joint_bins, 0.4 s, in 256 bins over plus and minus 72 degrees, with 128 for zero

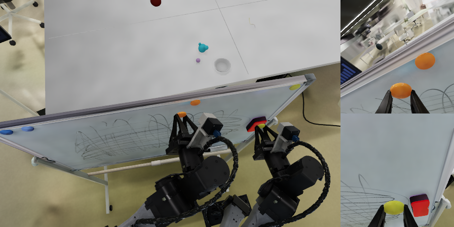R joints -56 43 62 -40 -50 -5, 223 -330 489, 97 -7 -22, -11 -98 -18, 27. L joints -70 95 117 -40 -68 16, 273 -74 604, 99 -3 -11, -8 -84 -53, 27. Camera 74 5 1142, 38 -9 -92, -23 -97 0

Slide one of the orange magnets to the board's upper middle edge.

122 123 107 141 122 130 43 129 125 125 126 130 119 45
